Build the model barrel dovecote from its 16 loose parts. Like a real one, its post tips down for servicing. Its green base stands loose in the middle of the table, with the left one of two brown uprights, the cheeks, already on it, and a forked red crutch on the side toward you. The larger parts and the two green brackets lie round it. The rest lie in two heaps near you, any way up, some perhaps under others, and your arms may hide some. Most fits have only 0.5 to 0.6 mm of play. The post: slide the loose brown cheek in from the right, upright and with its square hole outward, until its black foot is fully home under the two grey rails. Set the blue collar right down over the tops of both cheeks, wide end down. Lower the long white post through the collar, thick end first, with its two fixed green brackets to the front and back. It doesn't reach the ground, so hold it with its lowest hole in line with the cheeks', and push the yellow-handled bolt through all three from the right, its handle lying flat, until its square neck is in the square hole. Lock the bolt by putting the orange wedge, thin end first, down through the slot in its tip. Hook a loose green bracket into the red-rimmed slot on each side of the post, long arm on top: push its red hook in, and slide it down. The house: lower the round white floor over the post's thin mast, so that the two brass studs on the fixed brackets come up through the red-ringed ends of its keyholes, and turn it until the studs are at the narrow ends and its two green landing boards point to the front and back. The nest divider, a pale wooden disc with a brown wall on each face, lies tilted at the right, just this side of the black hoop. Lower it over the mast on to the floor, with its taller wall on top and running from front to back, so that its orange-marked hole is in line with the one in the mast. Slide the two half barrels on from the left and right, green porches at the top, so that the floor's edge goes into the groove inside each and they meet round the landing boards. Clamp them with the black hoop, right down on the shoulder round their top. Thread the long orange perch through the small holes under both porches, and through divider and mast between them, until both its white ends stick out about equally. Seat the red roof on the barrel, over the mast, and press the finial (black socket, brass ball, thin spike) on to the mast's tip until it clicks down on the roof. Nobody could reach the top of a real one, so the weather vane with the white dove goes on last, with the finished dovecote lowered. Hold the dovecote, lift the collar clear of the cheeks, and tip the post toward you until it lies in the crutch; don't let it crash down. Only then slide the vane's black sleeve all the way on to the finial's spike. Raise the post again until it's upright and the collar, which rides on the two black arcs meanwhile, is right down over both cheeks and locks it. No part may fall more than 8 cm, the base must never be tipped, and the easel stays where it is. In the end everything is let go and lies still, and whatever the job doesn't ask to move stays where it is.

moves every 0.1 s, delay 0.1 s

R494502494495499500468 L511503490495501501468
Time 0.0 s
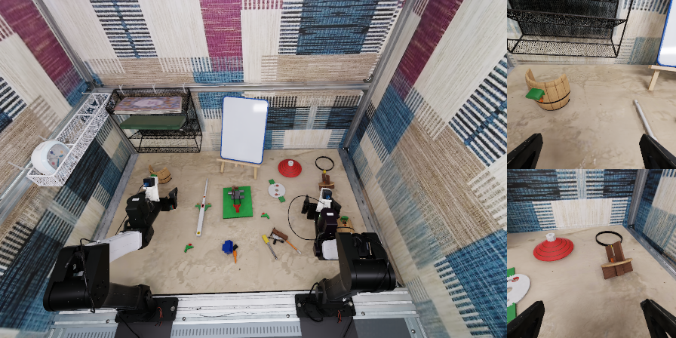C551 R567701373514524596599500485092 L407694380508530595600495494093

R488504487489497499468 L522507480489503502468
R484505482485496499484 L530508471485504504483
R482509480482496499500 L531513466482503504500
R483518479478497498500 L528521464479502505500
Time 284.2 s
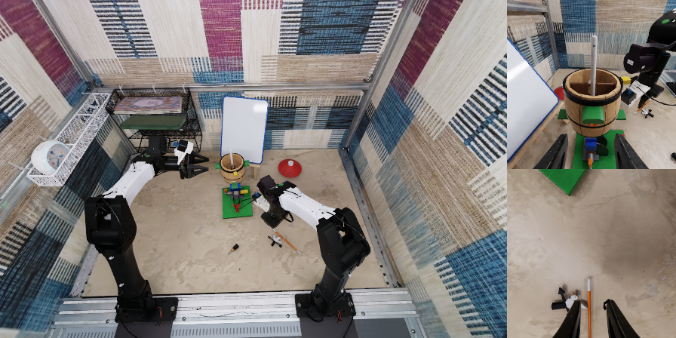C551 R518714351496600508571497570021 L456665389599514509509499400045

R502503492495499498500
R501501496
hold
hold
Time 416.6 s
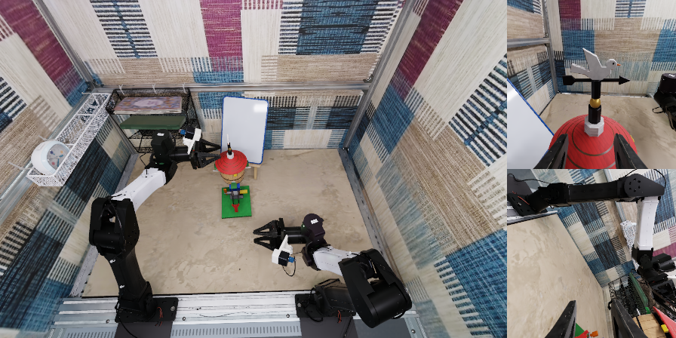C551 R499682322400499497499410545030 L469649390600499508508499400044

hold
hold
hold
hold
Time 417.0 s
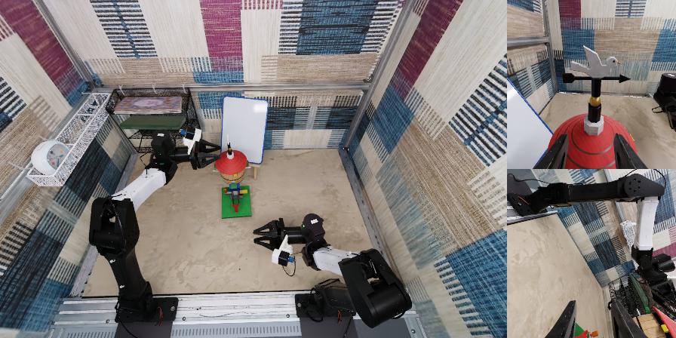C551 R499682322400499497499410545030 L469649390600499508508498400044

hold
hold
hold
hold
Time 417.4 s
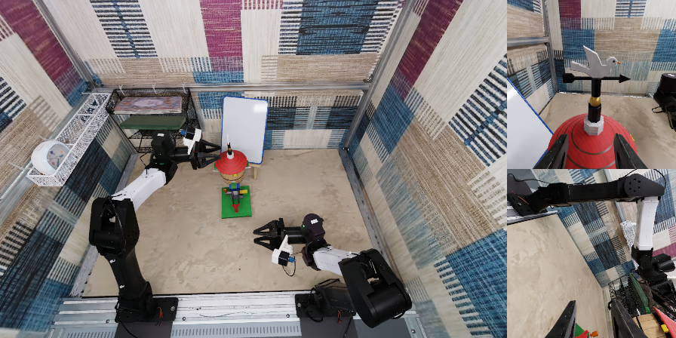C551 R499682322400499497499410545030 L469649390600499508508498400044

hold
hold
hold
hold
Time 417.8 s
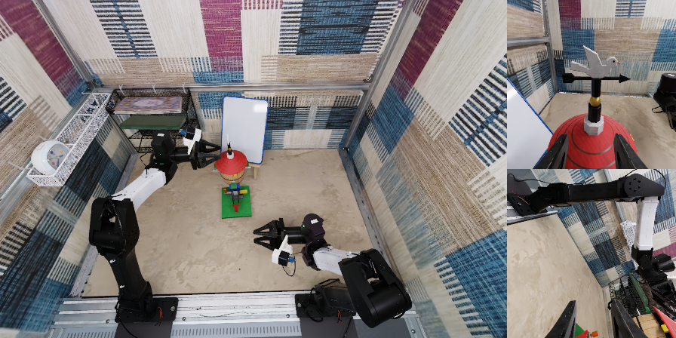C551 R499682322400499497499410545030 L469649390600499508508498400044

done
